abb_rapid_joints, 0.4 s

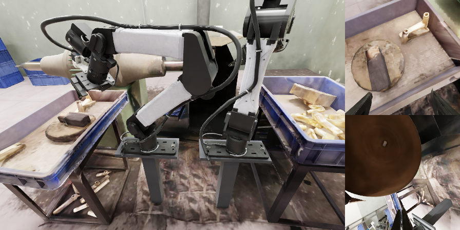R joints -30 99 82 -75 -57 4, 337 -179 548, 41 74 -54, -34 -43 -84, 0. L joints 74 40 45 -52 8 12, 80 357 534, 31 61 -73, 87 -49 -4, 80. Camera -417 -8 762, 83 13 -54, 11 -99 -6
T_ROB_R: MoveAbsJ [-30.0,99.0,82.2,-75.1,-56.9,3.7], vmax, fine, tool0;
T_ROB_R: g_MoveTo 0.0;
T_ROB_L: MoveAbsJ [74.4,40.4,44.6,-52.0,8.1,11.9], vmax, fine, tool0;
T_ROB_L: g_MoveTo 80.0;

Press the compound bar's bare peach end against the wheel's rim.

T_ROB_R: MoveAbsJ [-27.7,101.5,75.8,-65.8,-69.2,12.2], vmax, fine, tool0;
T_ROB_L: MoveAbsJ [84.3,40.6,38.5,-43.1,10.9,11.5], vmax, fine, tool0;
T_ROB_L: g_MoveTo 79.5;
